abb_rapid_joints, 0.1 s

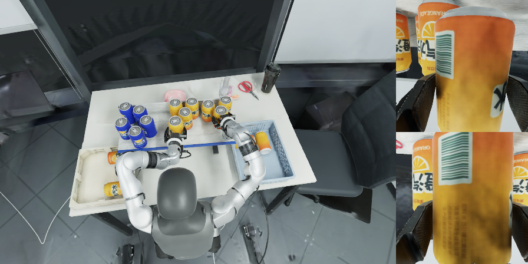R joints -86 -66 48 19 -88 -49 11, 451 -193 231, 84 18 -50, -21 98 0, 66. L joints -124 40 -121 -17 51 33 -59, 402 15 227, 96 -8 -27, 8 100 -1, 66. Camera -177 -47 1070, 55 -3 -84, -9 -100 -2
T_ROB_R: MoveAbsJ [-85.9,-65.7,47.6,19.4,-88.1,-48.9,10.7], vmax, fine, tool0;
T_ROB_R: g_MoveTo 66.0;
T_ROB_L: MoveAbsJ [-123.6,40.3,-120.9,-17.2,51.3,32.8,-59.4], vmax, fine, tool0;
T_ROB_L: g_MoveTo 66.1;

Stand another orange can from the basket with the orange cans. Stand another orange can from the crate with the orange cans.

T_ROB_R: MoveAbsJ [-86.0,-65.8,47.5,19.3,-87.8,-49.1,10.9], vmax, fine, tool0;
T_ROB_R: g_MoveTo 39.8;
T_ROB_L: MoveAbsJ [-123.8,40.5,-120.9,-17.3,51.3,32.7,-59.2], vmax, fine, tool0;
T_ROB_L: g_MoveTo 39.6;
